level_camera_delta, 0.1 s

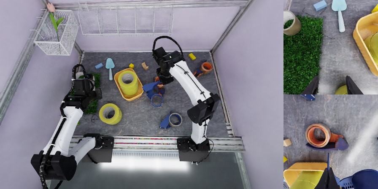R 114 673 368, 2 99 15, 36 13 -92, 3. L -303 698 307, -3 81 58, 100 -1 7, 46. Camera 851, -3 93 38, 100 3 0

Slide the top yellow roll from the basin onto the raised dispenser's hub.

R500500500500500500497 L521495502490494501501
